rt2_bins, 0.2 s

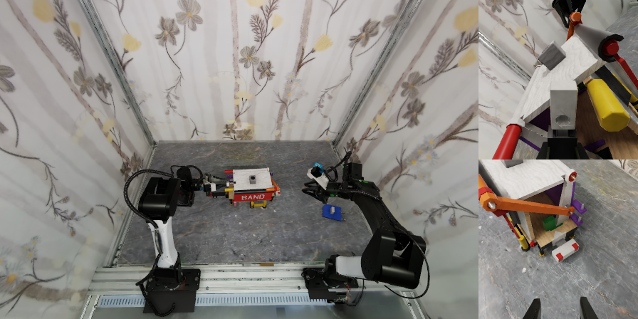R 309 -237 176, 41 71 -58, 87 -50 1, 30. L 365 114 135, 9 -100 -1, -73 -6 -69, 19. Camera -127 63 893, 64 -2 -77, -1 -100 1

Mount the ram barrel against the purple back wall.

0 128 128 128 128 128 128 173 128 127 128 128 128 128 234
